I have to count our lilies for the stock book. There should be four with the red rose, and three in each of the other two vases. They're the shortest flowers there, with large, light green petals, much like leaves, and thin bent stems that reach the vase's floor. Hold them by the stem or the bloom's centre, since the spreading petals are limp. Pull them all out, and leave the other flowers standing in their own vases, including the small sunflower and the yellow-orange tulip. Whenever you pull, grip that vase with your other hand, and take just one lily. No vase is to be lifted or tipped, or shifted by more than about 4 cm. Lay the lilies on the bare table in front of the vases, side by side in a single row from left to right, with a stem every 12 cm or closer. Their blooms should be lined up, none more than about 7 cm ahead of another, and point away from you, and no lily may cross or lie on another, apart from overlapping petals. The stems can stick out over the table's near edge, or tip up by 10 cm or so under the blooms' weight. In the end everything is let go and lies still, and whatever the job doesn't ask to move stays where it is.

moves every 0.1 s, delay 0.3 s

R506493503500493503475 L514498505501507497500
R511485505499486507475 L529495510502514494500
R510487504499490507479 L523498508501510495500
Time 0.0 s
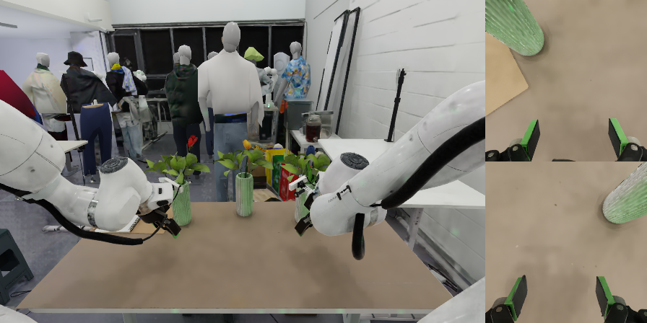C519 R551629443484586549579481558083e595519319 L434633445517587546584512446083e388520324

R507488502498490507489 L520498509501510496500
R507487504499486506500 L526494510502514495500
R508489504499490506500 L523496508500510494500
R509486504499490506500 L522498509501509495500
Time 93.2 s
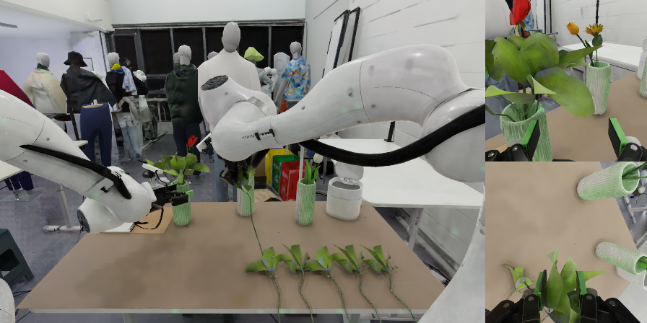C519 R497588442518590541558457569038e578522338 L445603471560511579580500440082e382521335

R504523486496507496490 L480489489503500498500
R503533481494508495490 L471486484504500497500e491502471
R501519489497505497490 L481489488503500498500e500500477
R503517490497505497490 L489494493502501498500
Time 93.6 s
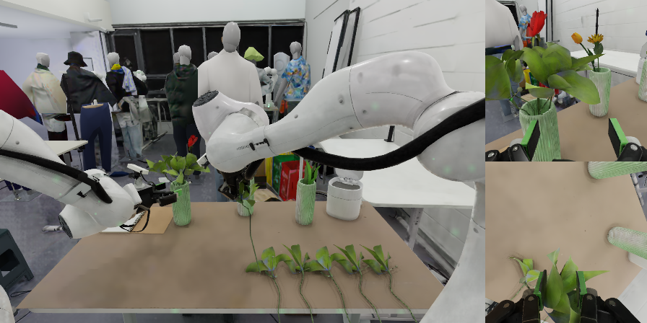C519 R499598436527591533562458567038e576523341 L437599466560506580580500440082e375521328

R503523486496507496490 L490492497503500498500
R502533482494508496490 L481488494504500497500
R500520491497505498490 L487491494e504500487
R502517492497505498490 L499494504502500499500e514497501
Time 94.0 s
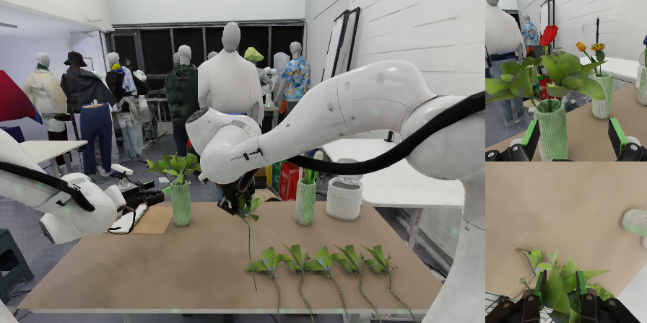C519 R501608430535591524565458563038e573524345 L429595462560500580580500440082e373521320

R502524489496506497490 L508495514502500499500
R501535488495507496490 L508495519502500498500
R500535493496506496490 L502496511
R501531494497505497490 L499498503
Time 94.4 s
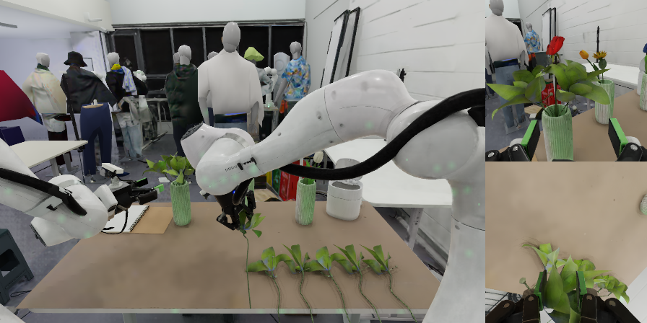C519 R502618425541590516568459560038e571527350 L425592461560495580580500440082e374521318

R500529495498505498490 L499498499e507499497
R500526498499503499490 L500498500e509499498
R499520501
R499516501500501499490
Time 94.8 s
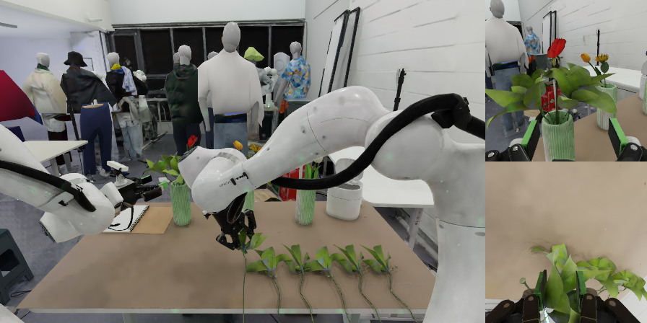C519 R503633421547588506571459557038e567531357 L427591465560494580580500440082e377521322

R499514501
R498512501
R498509502
R499505501 Le510499499
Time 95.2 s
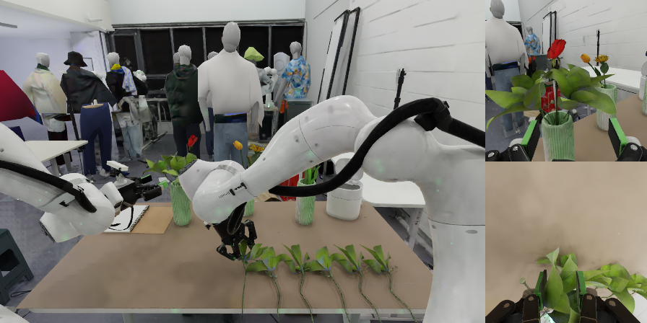C519 R503641420548588504572458556038e565534360 L427591465560493580580500440082e378520322

R499506501 Le511499499
R499507501
R499509501
R500508501
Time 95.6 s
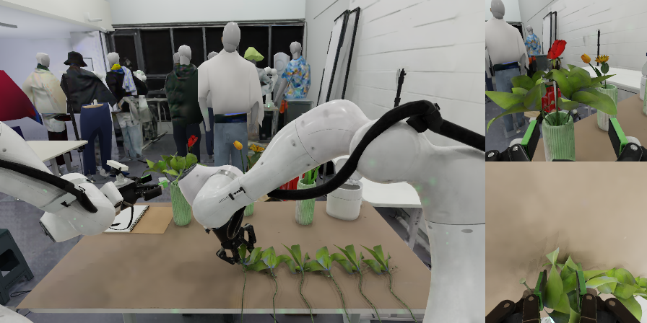C519 R502644420548588504572458556038e564535362 L427591465560493580580500440082e380520322

R500504501500501500519
R499502501500501500519
R499501501500500500519
R499501500500500500512 Le506500499
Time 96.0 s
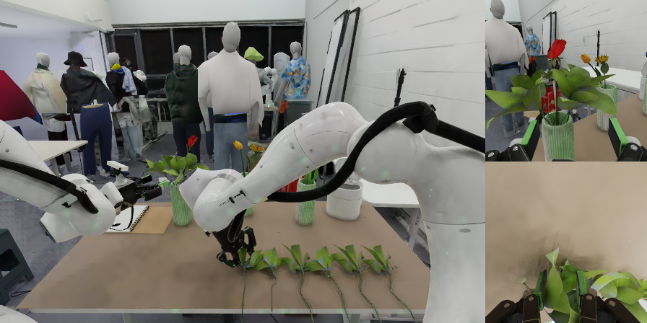C519 R503647420548587503572458556038e563536363 L427591465560493580580500440082e381520322

Le506500499
hold
hold
hold
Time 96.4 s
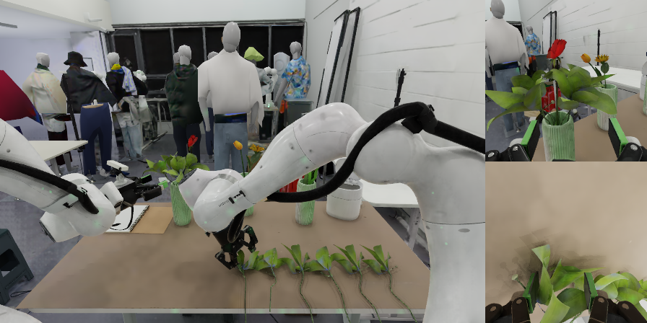C519 R503647421548587503572458556057e563536363 L427591465560494580580500440082e382520322

hold
hold
R494481499
R489462499
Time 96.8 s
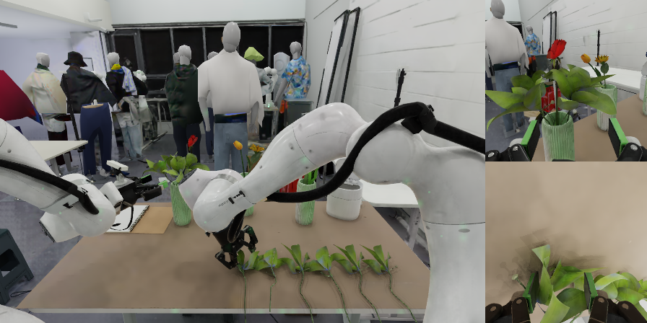C519 R503647421548587503572458555057e563536363 L427591465560493580580500440082e382520321

R485459500503499503526
R485473502505498506526
R485492505507497509524
R484494507508497510514
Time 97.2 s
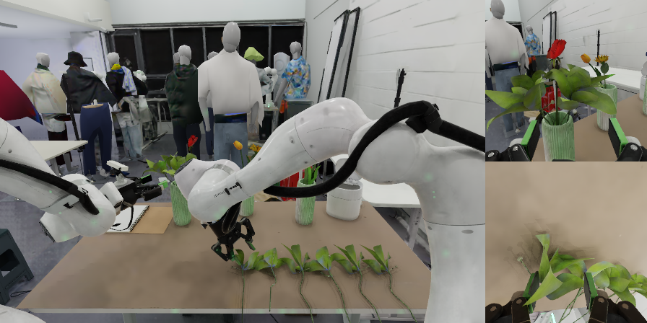C519 R499637421547588505572458555058e563535361 L427591465560493580580500440082e382520322

R483499508510497512500
R483504508511497513500
R483508509511496514500
R483506509512496514500
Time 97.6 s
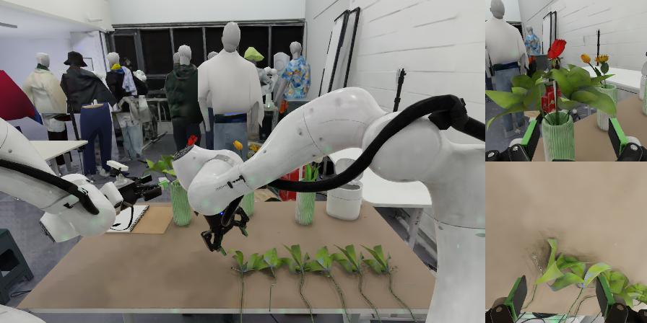C519 R491631424535593516576463553083e566531355 L427591465560493580580500440082e383520322

R482505509512496513500
R482506509512496513500
R482505512511497514500
R482504515512496514500
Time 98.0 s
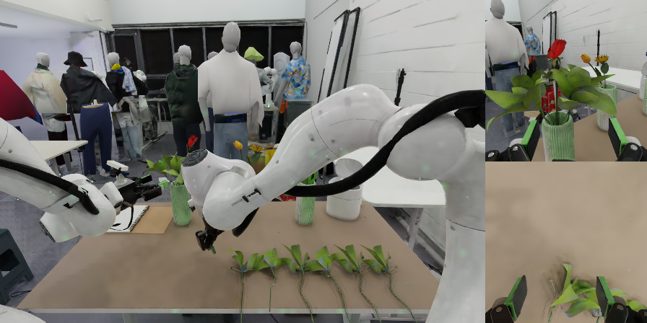C519 R482633427514593533580470552083e569527351 L427591465560493580580500440082e383520322

R482502518512496513500
R481502521512497513500
R480500527511497513500
R480498530511496514500
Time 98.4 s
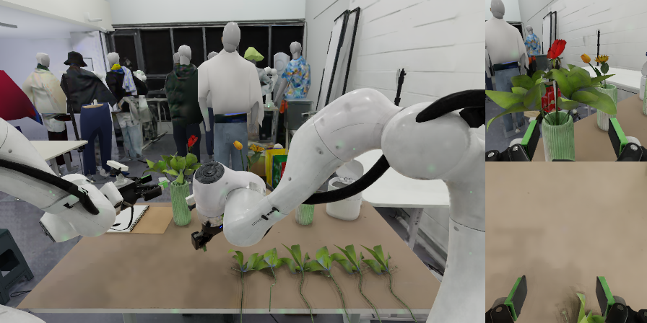C519 R474635433493587548583478552083e570527350 L427591465560493580580500440082e383520322

R487499519507497508500
R488499519507498508500
R483495523509498510500
R487497522508497509500
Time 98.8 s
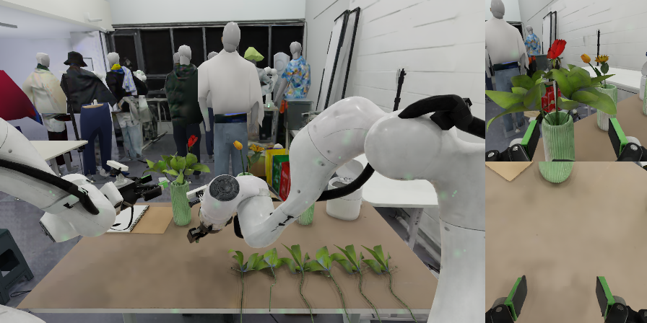C519 R467634444476576560584485553083e568530356 L427591465560493580580500440082e383520322

R488502523507497509500
R483495525509497511500
R485496521508497509500
R488501519506497508500
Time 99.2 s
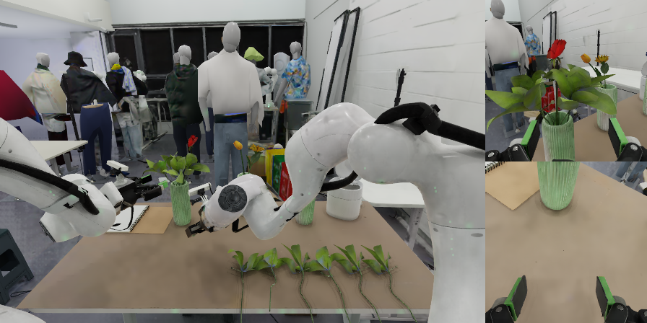C519 R462634452466567566584489553083e565534361 L427591465560493580580500440082e383520322

R487496519507497509500
R486495522508497509500
R493502512503498505500
R493499507503499504500
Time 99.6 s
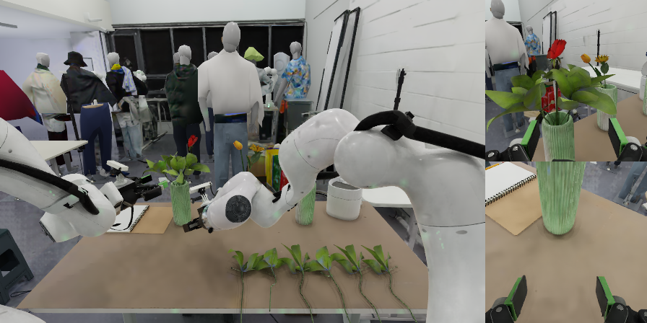C519 R457633460457555571583494555083e562538366 L427591465560493580580500440082e383520322

R494496508504499505500
R494498511504499505500
R495501509502498503500
R495498507502499503500
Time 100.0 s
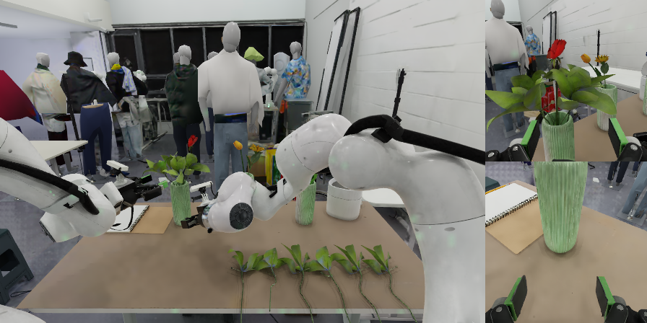C519 R452631467450544574582497557083e562543371 L427591465560493580580500440082e383520322

R496498506502499503500
R496499506502499503500
R496499506502499503500
R497499505502499502500
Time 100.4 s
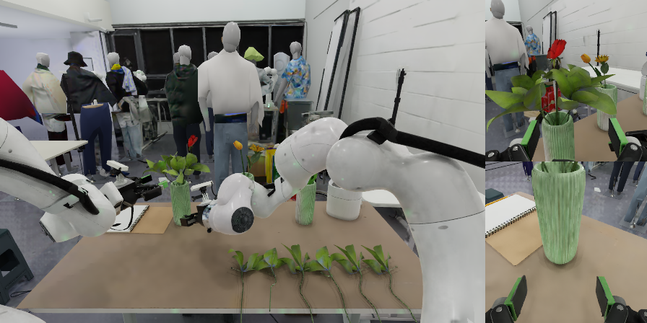C519 R450631471447538575581499558083e561545374 L427591465560493580580500440082e383520322

R499500502
hold
hold
hold
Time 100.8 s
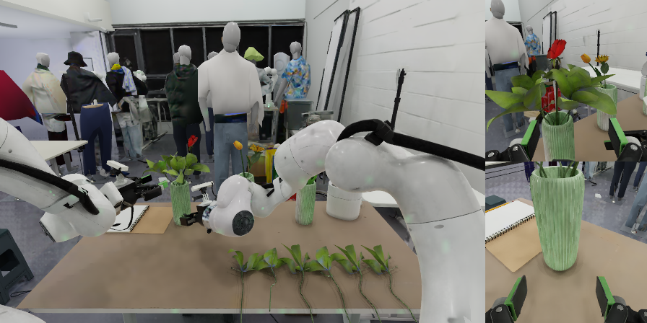C519 R449631473445535576581500559083e561547375 L427591465560493580580500440082e383520322

hold
hold
R491505510
R481510521
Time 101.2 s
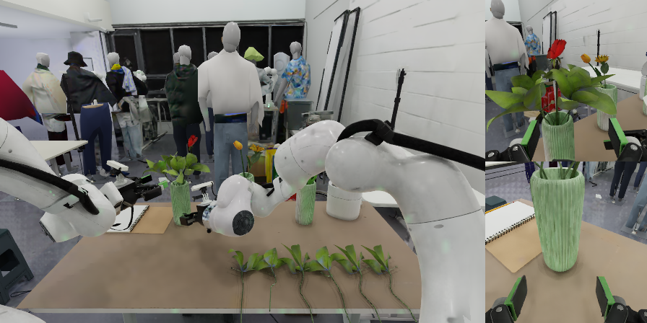C519 R449630473445535576581500559083e561547376 L427591465560493580580500440082e383520322

R480512523
R480512522
R481507522
R485506517
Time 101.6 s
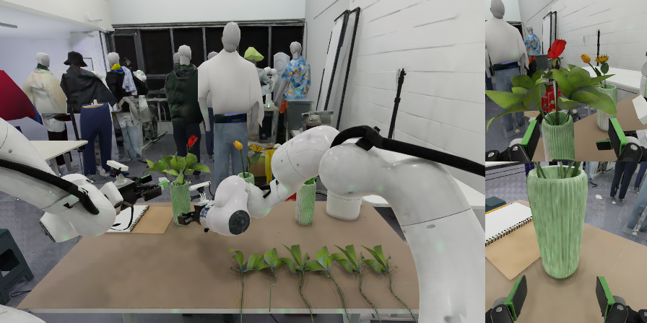C519 R445633478445534576581501559083e559553379 L427591465560493580580500440082e383520322

R487509515
R488505515
R487505514
R489507512
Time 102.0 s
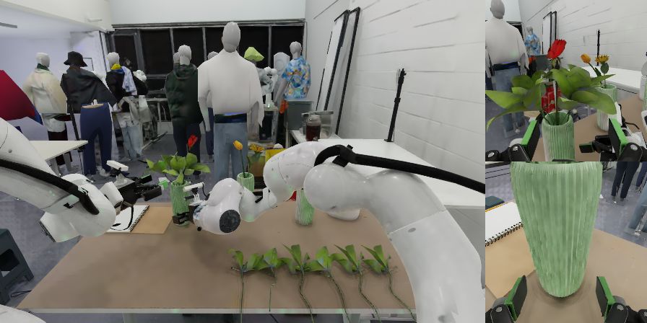C519 R439637486445535576581501559083e554565384 L427591465560493580580500440082e383520322

R492504509
R493501508
R494503506
R494502506
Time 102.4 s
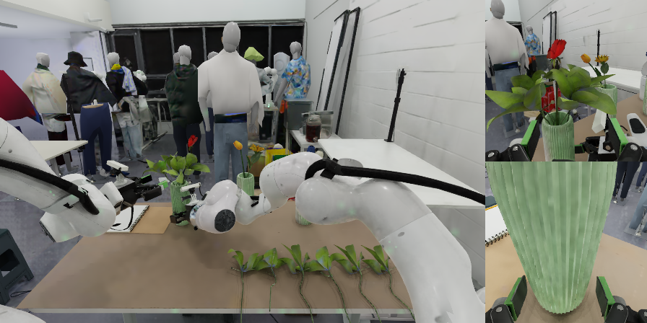C519 R435639491445535576581501559083e551573387 L427591465560493580580500440082e383520322

R494502505
R494502505
R495502505
R496501503500500500460
